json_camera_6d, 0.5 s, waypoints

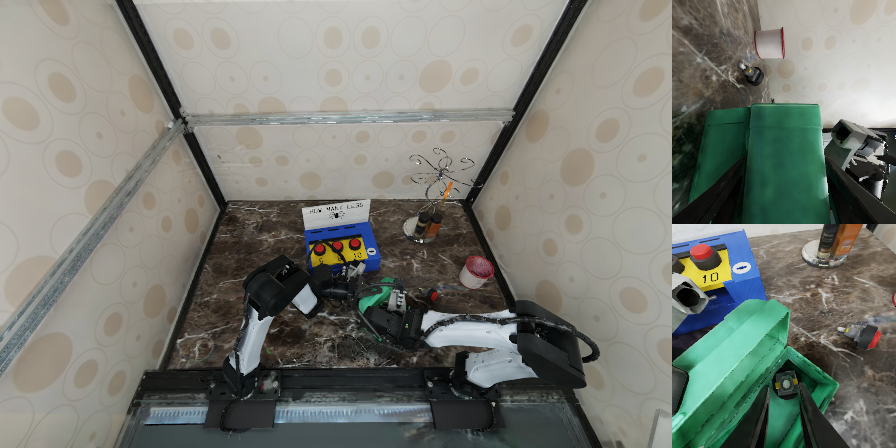R 174 256 828, 9 -14 99, 99 12 -7, 29. L 126 226 828, 99 12 -5, 3 -61 -80, 76. Camera 883, -1 -65 -76
{"right": {"position": [0.174, 0.256, 0.828], "rotation": [0.111, -0.982, -0.150, 0.990, 0.123, -0.071], "gripper": 0.029}, "left": {"position": [0.126, 0.226, 0.828], "rotation": [0.124, -0.787, 0.604, 0.030, -0.605, -0.795], "gripper": 0.076}}

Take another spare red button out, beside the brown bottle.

{"right": {"position": [0.179, 0.261, 0.841], "rotation": [0.086, -0.985, -0.149, 0.991, 0.100, -0.085], "gripper": 0.028}, "left": {"position": [0.126, 0.226, 0.828], "rotation": [0.124, -0.788, 0.603, 0.029, -0.605, -0.796], "gripper": 0.066}}
